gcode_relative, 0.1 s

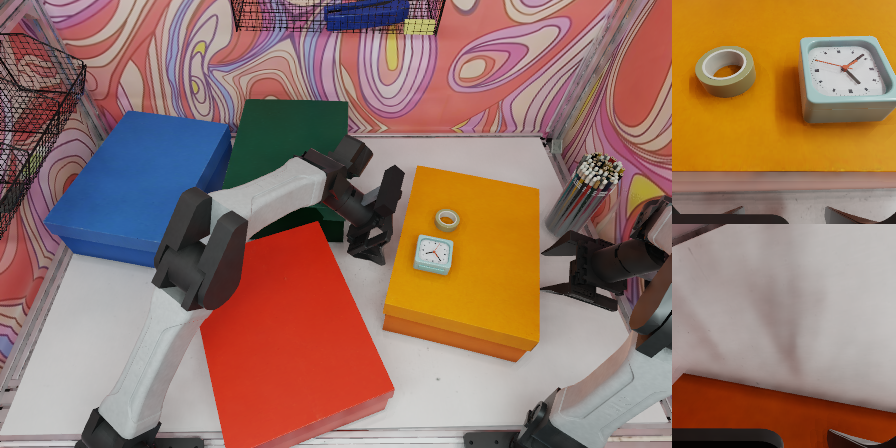R 303 -405 70, 28 23 -93, -94 27 -22, 71. L 370 -103 58, -21 -75 -62, -96 29 -2, 70. Camera -110 3 768, 60 -1 -80, -2 -100 1

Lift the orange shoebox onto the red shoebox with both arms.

T1 G91 G1 X2.3 Y1.8 Z-6.2 A-0.3 B-0.7 C-0.2 S71.5
T2 G91 G1 X1.9 Y-4.6 Z-6.3 A-0.3 B-0.4 C0.0 S71.0
